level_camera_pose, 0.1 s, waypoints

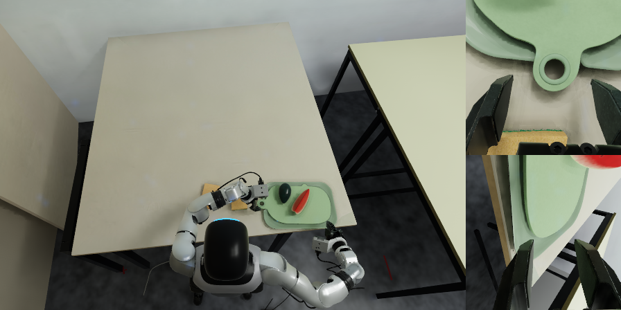R 390 1087 300, -8 55 83, -6 -84 55, 35. L 123 1113 415, 56 83 2, 6 -1 -100, 67. Camera 1154, 1 87 50, 100 -1 0
R597772325492555583494416555035 L531778354556583502506499400067

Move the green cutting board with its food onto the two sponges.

R597772325491555583495417555034 L533784353557582503506499400066
